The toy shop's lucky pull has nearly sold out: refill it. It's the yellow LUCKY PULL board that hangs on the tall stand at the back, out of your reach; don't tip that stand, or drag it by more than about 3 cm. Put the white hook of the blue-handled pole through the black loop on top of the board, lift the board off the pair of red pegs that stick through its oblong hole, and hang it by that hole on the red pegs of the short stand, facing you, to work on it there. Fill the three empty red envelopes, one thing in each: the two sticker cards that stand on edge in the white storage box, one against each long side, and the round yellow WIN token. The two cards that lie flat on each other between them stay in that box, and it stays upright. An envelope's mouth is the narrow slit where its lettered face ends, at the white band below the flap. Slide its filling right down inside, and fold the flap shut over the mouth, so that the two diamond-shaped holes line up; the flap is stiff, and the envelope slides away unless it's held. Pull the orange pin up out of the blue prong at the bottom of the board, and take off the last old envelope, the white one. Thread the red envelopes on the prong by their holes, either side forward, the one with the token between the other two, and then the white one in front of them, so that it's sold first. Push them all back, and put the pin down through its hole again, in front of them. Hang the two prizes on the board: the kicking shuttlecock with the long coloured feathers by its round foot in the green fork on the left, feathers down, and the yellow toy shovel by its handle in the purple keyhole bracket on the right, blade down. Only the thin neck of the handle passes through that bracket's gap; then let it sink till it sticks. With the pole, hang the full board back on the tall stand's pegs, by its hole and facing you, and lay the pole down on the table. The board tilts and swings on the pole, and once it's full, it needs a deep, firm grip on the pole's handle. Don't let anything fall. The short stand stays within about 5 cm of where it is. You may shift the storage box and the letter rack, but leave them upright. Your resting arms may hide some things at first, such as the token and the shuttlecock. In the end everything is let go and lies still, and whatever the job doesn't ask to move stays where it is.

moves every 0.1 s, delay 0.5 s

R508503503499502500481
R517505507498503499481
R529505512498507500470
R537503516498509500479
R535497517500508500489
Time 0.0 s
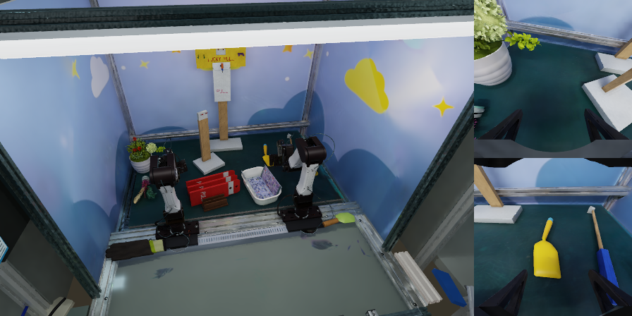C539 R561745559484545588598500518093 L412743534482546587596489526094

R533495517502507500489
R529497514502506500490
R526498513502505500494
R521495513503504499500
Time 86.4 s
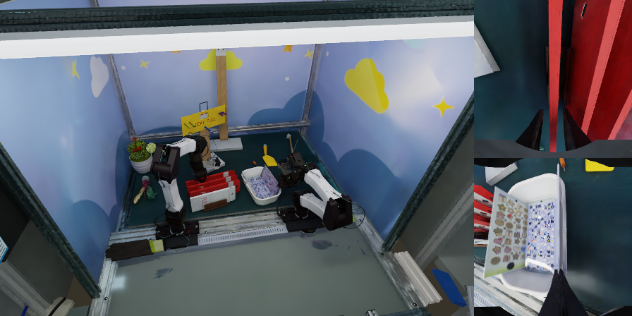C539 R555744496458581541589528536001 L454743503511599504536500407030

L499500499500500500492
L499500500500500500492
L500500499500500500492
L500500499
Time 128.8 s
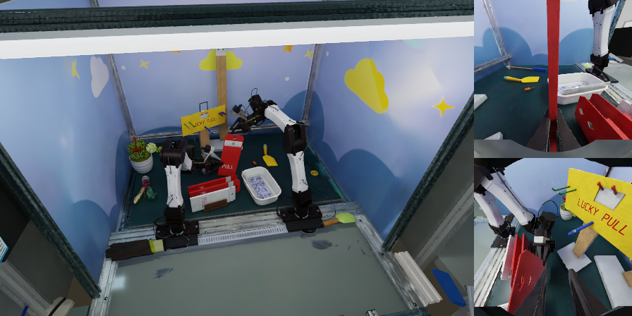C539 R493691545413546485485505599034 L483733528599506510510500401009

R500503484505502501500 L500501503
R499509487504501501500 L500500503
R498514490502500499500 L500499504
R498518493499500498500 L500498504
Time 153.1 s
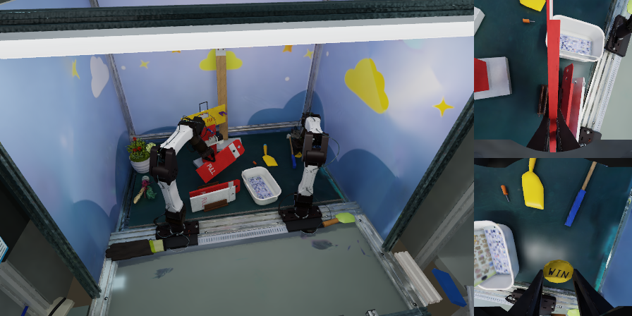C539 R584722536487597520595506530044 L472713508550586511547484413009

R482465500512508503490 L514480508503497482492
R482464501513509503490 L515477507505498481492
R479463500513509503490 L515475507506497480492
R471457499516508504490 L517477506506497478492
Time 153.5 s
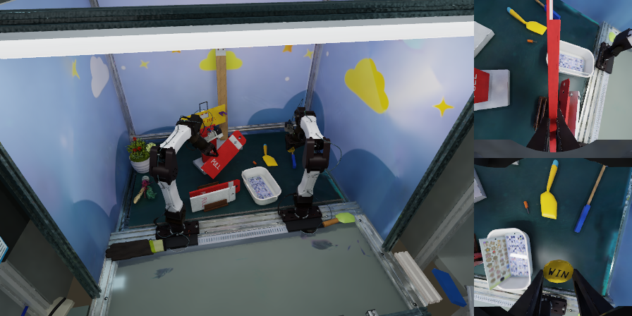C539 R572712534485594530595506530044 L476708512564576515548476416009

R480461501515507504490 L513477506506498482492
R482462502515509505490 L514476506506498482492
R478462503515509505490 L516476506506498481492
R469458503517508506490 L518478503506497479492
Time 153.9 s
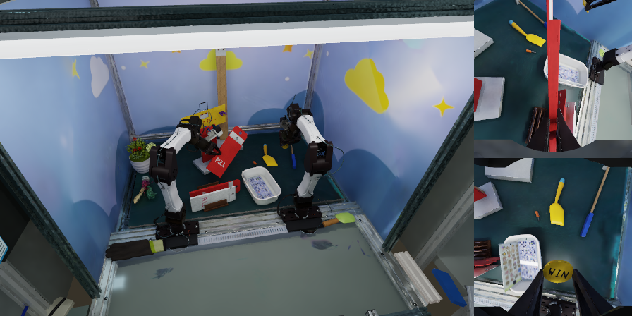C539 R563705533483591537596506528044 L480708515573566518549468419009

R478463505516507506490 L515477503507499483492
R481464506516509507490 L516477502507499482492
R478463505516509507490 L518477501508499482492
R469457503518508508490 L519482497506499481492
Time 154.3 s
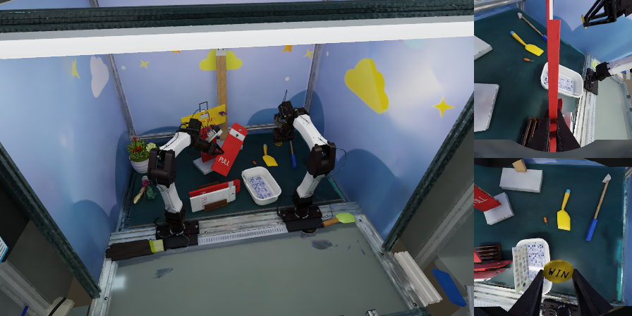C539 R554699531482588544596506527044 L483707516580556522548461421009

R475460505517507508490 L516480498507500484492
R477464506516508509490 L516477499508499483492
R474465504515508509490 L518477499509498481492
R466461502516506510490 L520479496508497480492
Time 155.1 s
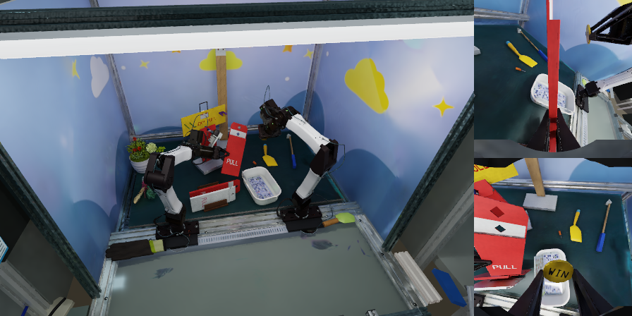C539 R534688528477578558595506529044 L491710516589535528544447427009

R472467501512502511490 L514476500510494482492
R481475510510503510490 L511480502509495485492
R489482517508504508490 L509483501508496488492
R491486519507504507490 L509488498506497490492
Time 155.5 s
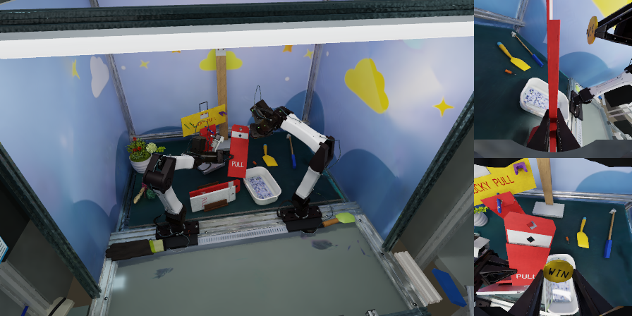C539 R523684526474573564595506532044 L497711513592523530538440429009

R493488516507503506490 L506488499506497492492
R497489515506504506490 L503486501506497493492
R500489514506504505490 L500484503507498495492
R501489514505504505490 L499485502507498496492
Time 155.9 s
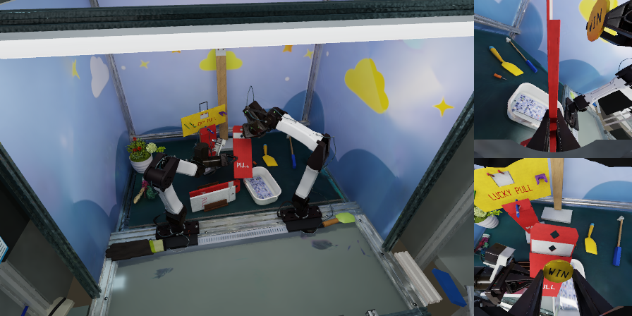C539 R514681524469568566593508536044 L502712511594511533533436430009

R500491514505504504490 L499487501506499497492
R500492514504504504490 L499488501506499497492
R500493513504504504490 L499489501505500497492
R501490511504504504490 L500492500504500498492
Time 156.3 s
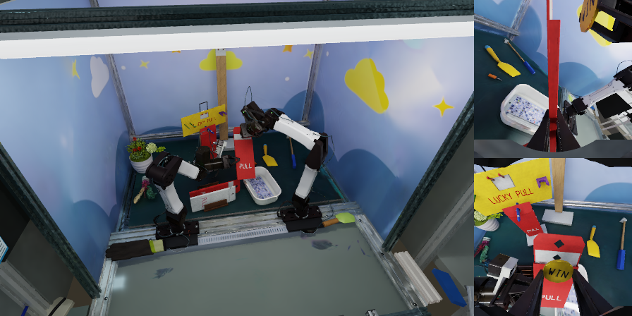C539 R511682527468567567593508535044 L505713510593507535531435431009

R500488509505503505490 L500496500
R500487507505503505490
R500486507505503505490
R501486506505503505490
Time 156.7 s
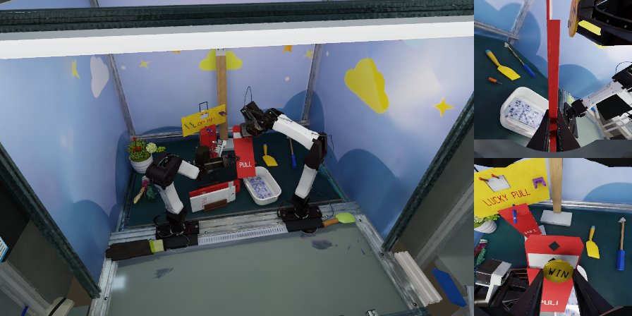C539 R511684530470567568594508534044 L505711510593504536530436429009

R501485506505503505490
R502486505504503504490
R503488504504502503490
R503490502503502503490
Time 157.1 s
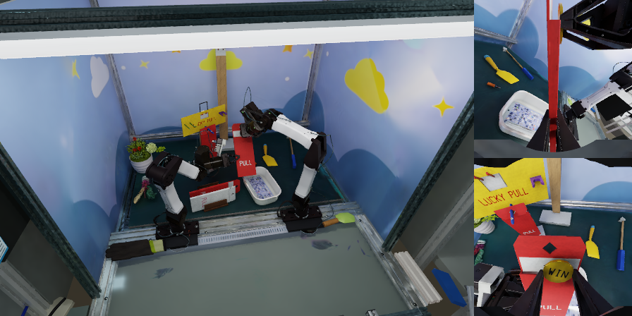C539 R511685531471567568594508533044 L505709510593501536529438427009

R502491501502501502490
R502493500
R502495499
R502496499
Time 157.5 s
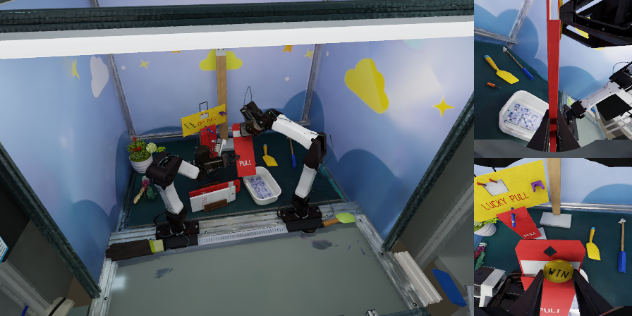C539 R511684532470566569594509532044 L505709510593501536529438427009

R501498499
hold
hold
hold
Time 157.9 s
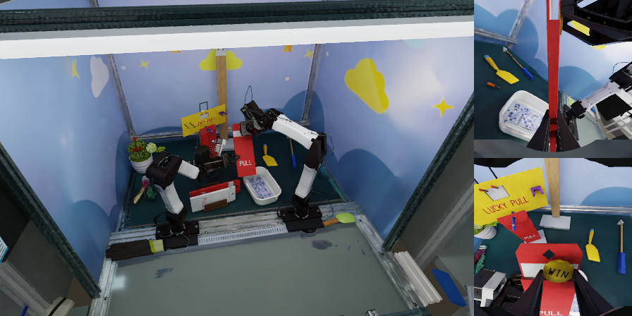C539 R511682532470564571595509531044 L505709510593501536529438427009

R500502499
R500502499
R500502499
hold
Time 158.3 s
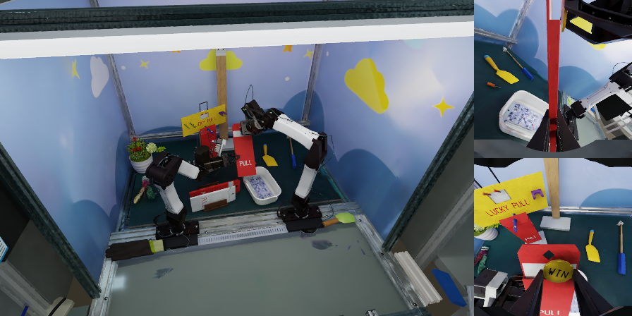C539 R511681532470563571594510531044 L505709510593501536529438427009

hold
hold
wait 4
R498496505505501503490
R496492510509502507490
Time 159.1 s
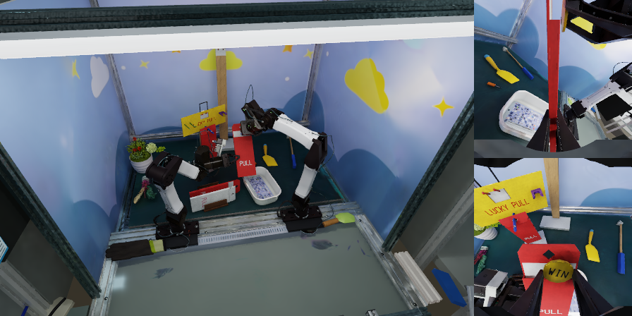C539 R512681532470563571595510531044 L505709510593502536529438427009

R497497511510503506490
R499503510509502505490
R499505506506502504490
R498506503504501503490
R499506500502501501490
R500507497
R501507497500500500490
R501507496
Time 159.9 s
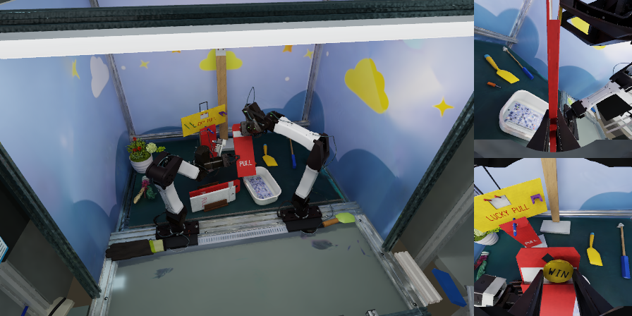C539 R511683534469558575595512530044 L505709510593502536529438427009

R499507495499499500490
R499509493498499500490
R499507494
R498509495498498499490
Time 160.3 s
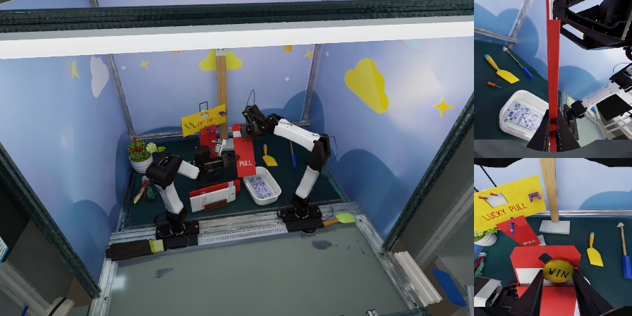C539 R512685534470558576595512529044 L505709510593502536529438427009

R498510497498498498490
R498510497498498498490
R498510497498498498490
R498510497498498498490
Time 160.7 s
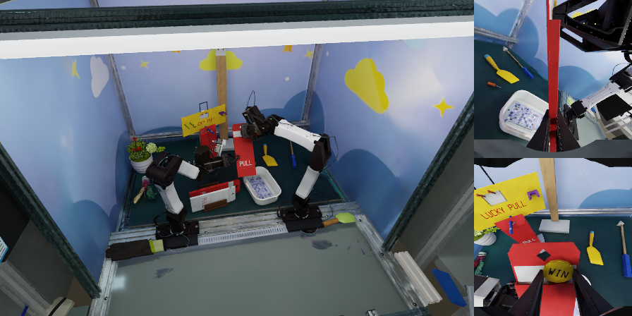C539 R512686534470558576595512529044 L505709510593502536529438427009

R498510497498498498490
R498508497
R498506498
R499503499 L500498500
R499502499 L500498500
L500497500
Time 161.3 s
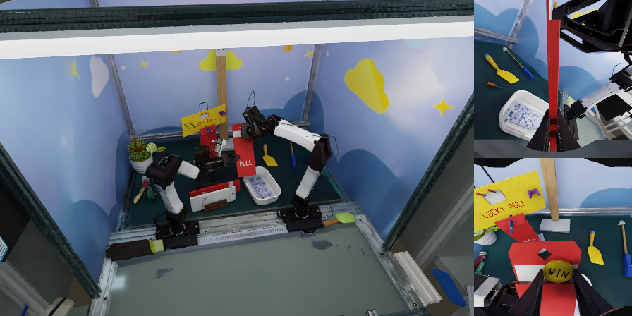C539 R512686533469559575595513529044 L505709510593502536529438428009

L500497500
L500498500
L500497500
L500497500
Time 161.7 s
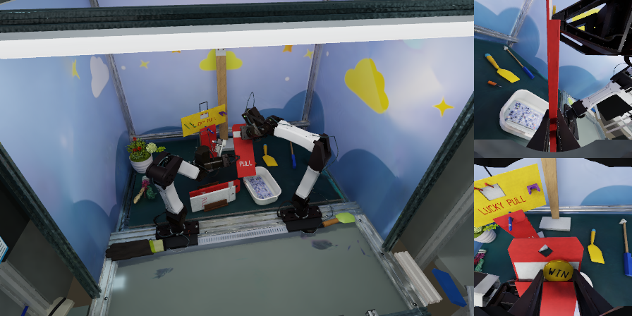C539 R512688533469560574595512530044 L504710510593502536530437428009

L500498500
L500498500
L500498500
L500498500
L500498500
R500500500500500500514 L500498500
R500500500500500500513 L500498500
R500500500500500500512 L500498500
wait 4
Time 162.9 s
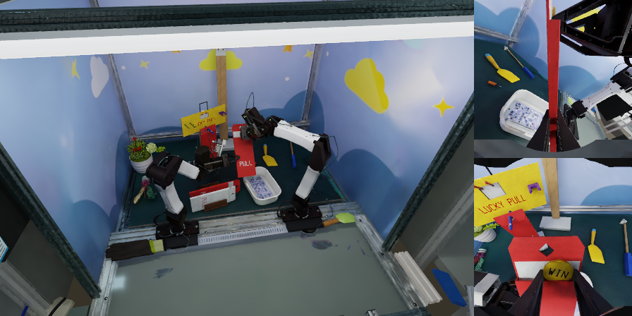C539 R511688533469560574595512530050 L504710511593502536530437428009

hold
hold
hold
hold
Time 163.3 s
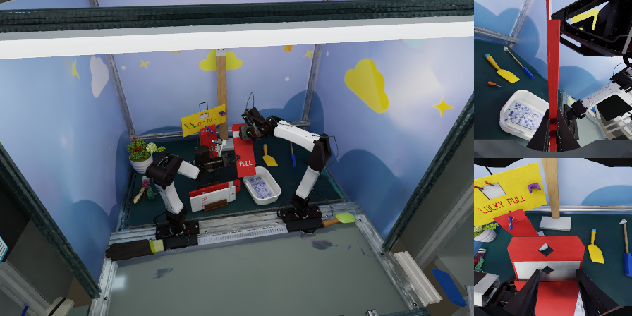C539 R511688533469560574595512530056 L504709511593502536530437428009

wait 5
R507495491499500498500
R514491482499500497500
R508479474500493498495 L492498500503503502492
R502469468500486499495 L485497500506506503492
R498468475501486501500 L484497499507507504492
R495468490502485503500 L477497499509510505492
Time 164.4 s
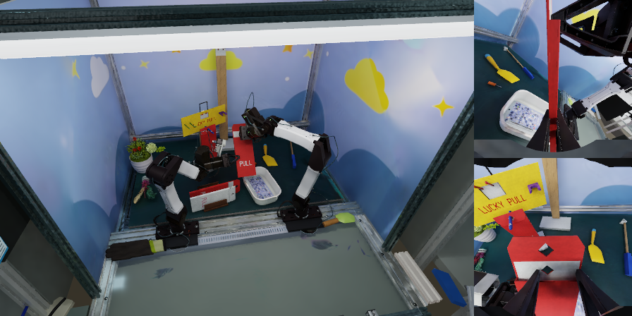C539 R511688532469560574595512530056 L504709511593502536530437428009

R494471501503484503500 L470497499512513507492
R492473506503484503500 L468497501512513507492
R490471509504482503494 L467497500514513508492
R487472508504480503494 L467499498514513508492
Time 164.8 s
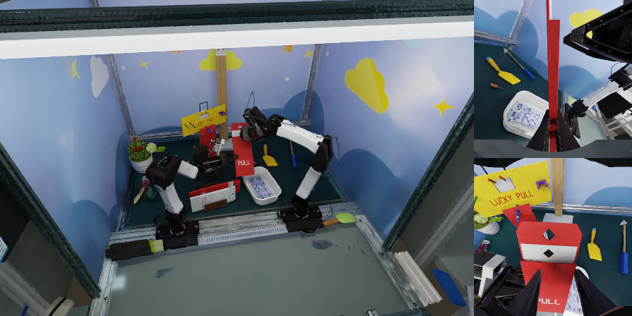C539 R512684526465561571592510537052 L502708511594501535529441425009

R486476508503481503500 L468501498513511507492
R486476507503478503500 L468504501514509507492
R486476507504476502500 L468506502516508507492
R486477509504473503494 L478520509519508508492
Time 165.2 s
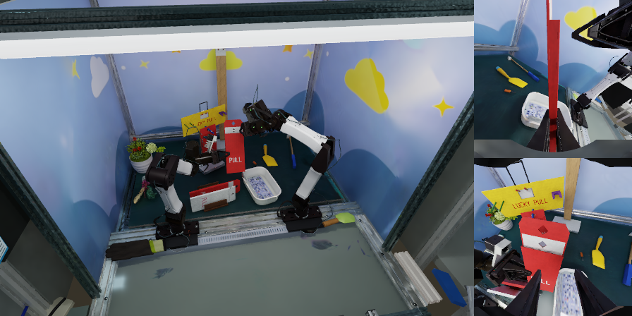C539 R511677525455559567587511549052 L492707515595502532528451418009

R485479508505472503494 L490534515520508508492
R485484505504473503494 L506545517515510508492
R486487502504475503500 L515544518512510507492
R488488501504476503500 L520537519511510506492
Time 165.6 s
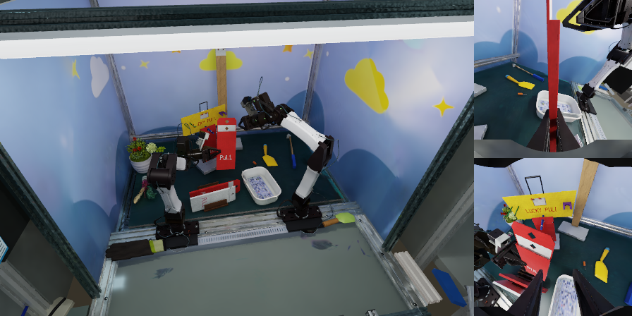C539 R508670528444557560578511562046 L481705517596503527526468409009

R488490503504475503500 L521532516506509504492
R488492506505474504500 L518531515500508503492
R487498507505472504500 L511523508497505502492
R488503506505472503500 L506515503496503501492
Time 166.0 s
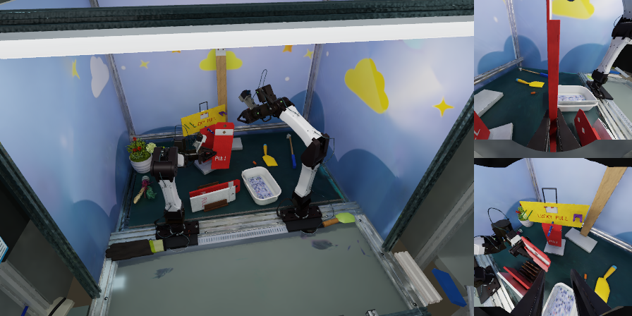C539 R505665534430554547560510579039 L475713524597507523524493403009

R488506505505471504500 L503510498495502500492
R488509504505471504500 L502509498494502500492
R489515504505471504500 L502509498494502500492
R489520504505472504500 L502509498494502500492
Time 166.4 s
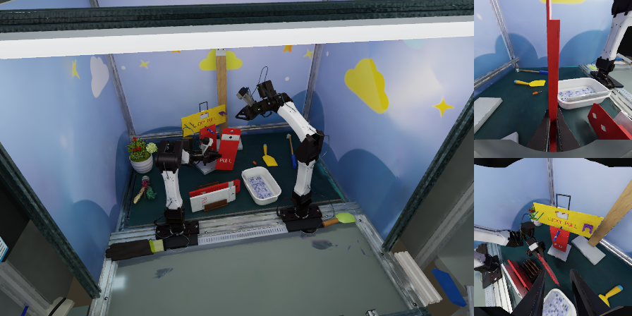C539 R502664538420551532542508591038 L481721531598509516516503401009

R494515499503479504500 L502508498494502500492
R495514498502483504500 L502505497495502500492
R497509498502486504500 L501502498497501500492
R497509501501487504500 L501500498
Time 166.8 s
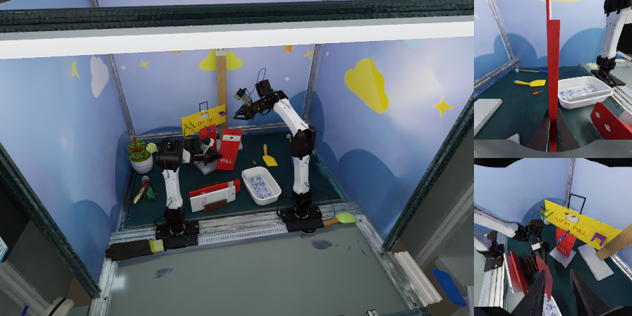C539 R498668543414549514518504598038 L482722531598510515515505401009

R497511504499490503500
R499509502498493502500
R500506500497494502500
R500502499498495503500
